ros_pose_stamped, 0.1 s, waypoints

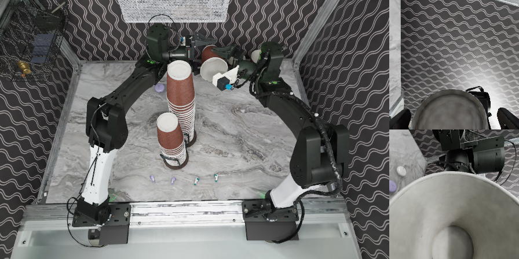R 457 -105 305, 48 87 -11, 23 -1 97, 75. L 497 -97 296, 4 -100 -3, 23 -2 97, 89. Camera -46 -25 830, 43 -1 -90, -2 -100 0
right_pose: {position: {x: 0.4568, y: -0.1052, z: 0.3046}, orientation: {x: 0.261, y: 0.698, z: 0.660, w: 0.099}}
right_gripper: {position: 0.0748}
left_pose: {position: {x: 0.4965, y: -0.0969, z: 0.2963}, orientation: {x: 0.712, y: 0.097, z: -0.063, w: 0.692}}
left_gripper: {position: 0.0893}

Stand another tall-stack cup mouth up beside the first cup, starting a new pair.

right_pose: {position: {x: 0.4563, y: -0.1196, z: 0.3111}, orientation: {x: 0.262, y: 0.694, z: 0.662, w: 0.104}}
right_gripper: {position: 0.0718}
left_pose: {position: {x: 0.4914, y: -0.0809, z: 0.3008}, orientation: {x: 0.711, y: 0.090, z: -0.064, w: 0.695}}
left_gripper: {position: 0.0902}
